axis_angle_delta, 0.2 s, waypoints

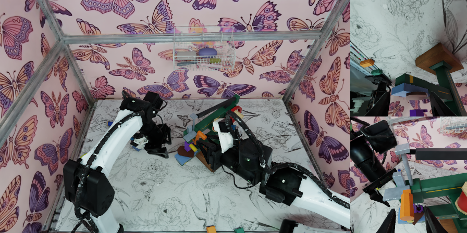R 245 -15 328, 73 64 -25, 61 -77 -20, 38. L 281 109 217, -7 -43 -90, 98 -18 2, 56. Camera -108 70 880, 64 1 -77, 0 -100 -2

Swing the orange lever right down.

right position: 0.3 0.3 1.6; rotation: 0.70 -0.71 0.04 2.7; gripper: 3.8
left position: 0.7 1.6 0.5; rotation: -0.37 -0.93 0.02 5.2; gripper: 5.6
